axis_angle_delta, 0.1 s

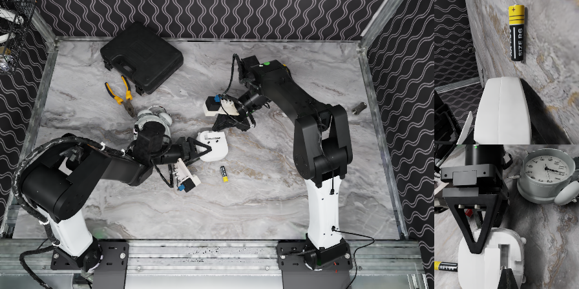R 350 -35 93, -32 70 -63, 94 31 -13, 1. L 294 0 45, 22 -89 -40, -5 40 -92, 39. Camera 0 -28 852, 37 -1 -93, 0 -100 1

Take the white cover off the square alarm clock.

right position: -1.0 -1.6 -0.3; rotation: -0.70 -0.67 -0.22 6.4; gripper: 0.0
left position: 0.2 0.1 -0.1; rotation: 0.51 0.20 0.84 1.7; gripper: 0.0
